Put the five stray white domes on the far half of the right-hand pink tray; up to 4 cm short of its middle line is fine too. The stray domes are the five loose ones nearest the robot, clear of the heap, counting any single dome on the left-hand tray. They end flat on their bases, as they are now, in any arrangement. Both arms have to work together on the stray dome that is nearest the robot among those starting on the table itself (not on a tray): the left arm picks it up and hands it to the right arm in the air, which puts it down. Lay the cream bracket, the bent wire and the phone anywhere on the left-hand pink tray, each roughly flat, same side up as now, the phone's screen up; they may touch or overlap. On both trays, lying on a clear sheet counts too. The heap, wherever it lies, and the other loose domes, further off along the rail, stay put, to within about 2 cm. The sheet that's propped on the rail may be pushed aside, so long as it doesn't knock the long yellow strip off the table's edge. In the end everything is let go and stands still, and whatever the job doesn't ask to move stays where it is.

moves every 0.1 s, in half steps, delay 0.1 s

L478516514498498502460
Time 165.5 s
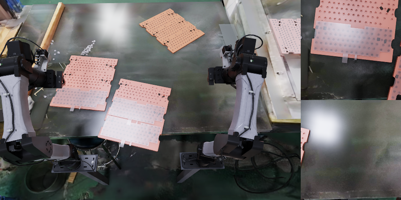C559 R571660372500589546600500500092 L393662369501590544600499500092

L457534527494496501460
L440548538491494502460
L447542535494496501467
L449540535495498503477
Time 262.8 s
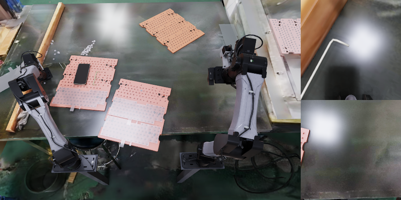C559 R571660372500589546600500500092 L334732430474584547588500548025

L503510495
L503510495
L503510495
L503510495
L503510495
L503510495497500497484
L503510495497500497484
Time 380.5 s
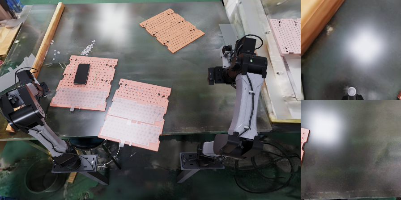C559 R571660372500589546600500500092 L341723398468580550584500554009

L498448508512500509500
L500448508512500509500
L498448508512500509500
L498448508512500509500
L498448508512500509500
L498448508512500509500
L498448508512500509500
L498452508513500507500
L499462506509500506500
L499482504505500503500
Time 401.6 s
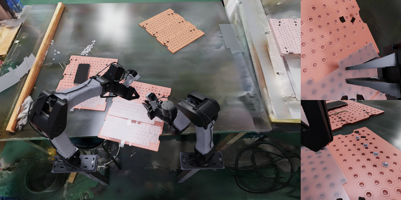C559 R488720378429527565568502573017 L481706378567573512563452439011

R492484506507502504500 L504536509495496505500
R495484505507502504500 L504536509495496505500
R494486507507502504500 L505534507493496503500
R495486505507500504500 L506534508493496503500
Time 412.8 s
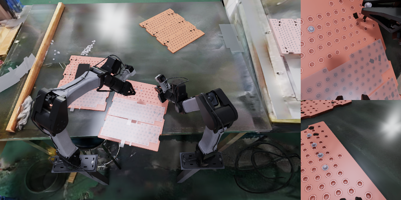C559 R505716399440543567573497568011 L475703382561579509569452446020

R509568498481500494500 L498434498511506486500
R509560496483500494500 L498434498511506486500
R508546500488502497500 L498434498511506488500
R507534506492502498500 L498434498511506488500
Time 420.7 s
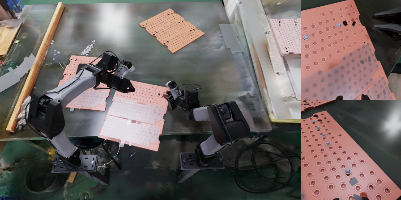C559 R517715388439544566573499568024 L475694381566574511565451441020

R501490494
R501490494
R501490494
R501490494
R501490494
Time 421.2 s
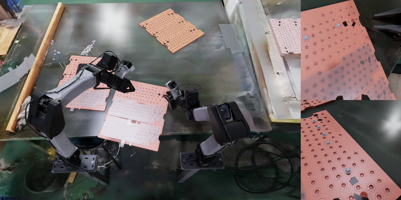C559 R517715388439544566573499568024 L475694381566574511564451441020

R501490494
R501490494
R501494496
hold
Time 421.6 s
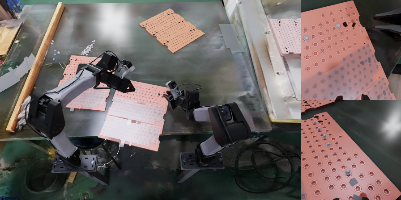C559 R517714388439543567573498568024 L476694382566574511564451441020

R500502498
hold
hold
hold
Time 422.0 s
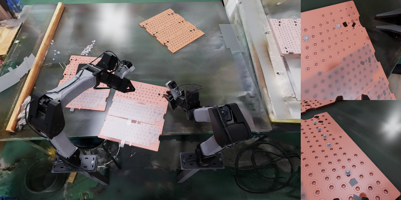C559 R517714388439543567573497569024 L476694382566574511564451441020

hold
hold
hold
hold
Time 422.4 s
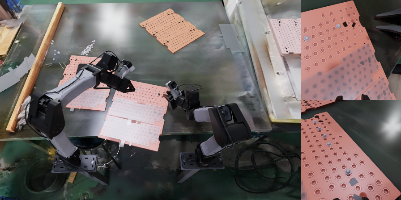C559 R517714388439543566573497569024 L476694382566574511564451441020

hold
hold
hold
hold
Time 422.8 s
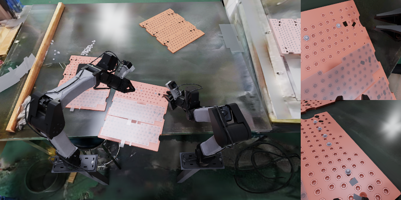C559 R517714387439543566573497569024 L475694381566574511564451441020

done
